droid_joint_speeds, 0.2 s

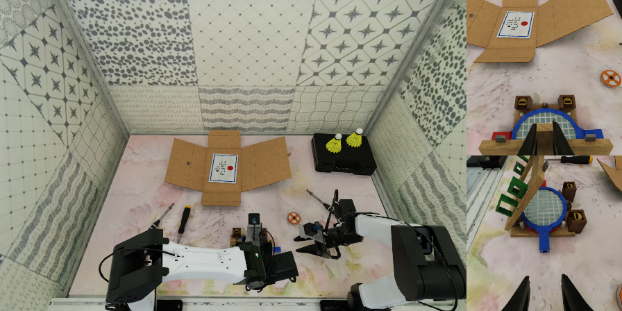R joints 1 86 31 -36 -59 -91, 187 -162 61, -2 85 -53, 100 1 -1, 32. L joints -80 99 65 -43 -53 -74, 190 -3 128, 79 0 -61, 0 -100 0, 16. Camera -109 49 882, 64 1 -77, 0 -100 0

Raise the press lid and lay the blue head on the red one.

[0.00, 0.00, 0.00, 0.00, 0.00, 0.00, 0.63, 0.47, 0.06, 0.20, -0.04, 0.73, 0.39, 0.86]
